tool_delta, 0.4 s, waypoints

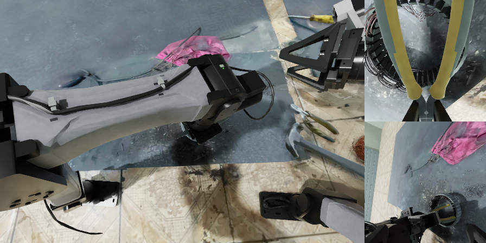R 211 282 224, -75 50 43, 61 78 14, 92. L 18 450 142, -11 99 9, 51 14 -85, 16. Camera 539, -3 94 34, 100 3 0

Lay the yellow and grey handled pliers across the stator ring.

R500500500500500500501 L508495508505503498484
